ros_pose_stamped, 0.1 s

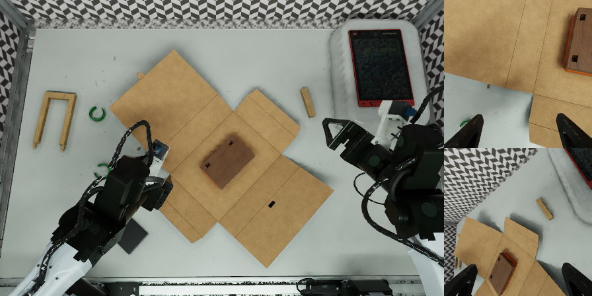R 355 -251 201, 72 30 -62, -20 -77 -61, 91. L 288 159 124, 57 -18 -81, -50 -85 -17, 76. Camera 155 7 851, 25 -1 -97, -1 -100 1
right_pose: {position: {x: 0.3545, y: -0.2513, z: 0.2011}, orientation: {x: -0.874, y: 0.216, z: -0.349, w: 0.260}}
right_gripper: {position: 0.0913}
left_pose: {position: {x: 0.2885, y: 0.1586, z: 0.1240}, orientation: {x: 0.909, y: -0.277, z: 0.312, w: 0.002}}
left_gripper: {position: 0.0763}

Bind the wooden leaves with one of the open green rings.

right_pose: {position: {x: 0.3544, y: -0.2511, z: 0.2011}, orientation: {x: -0.874, y: 0.216, z: -0.349, w: 0.261}}
right_gripper: {position: 0.0916}
left_pose: {position: {x: 0.2878, y: 0.2018, z: 0.1384}, orientation: {x: 0.905, y: -0.250, z: 0.344, w: -0.030}}
left_gripper: {position: 0.0700}
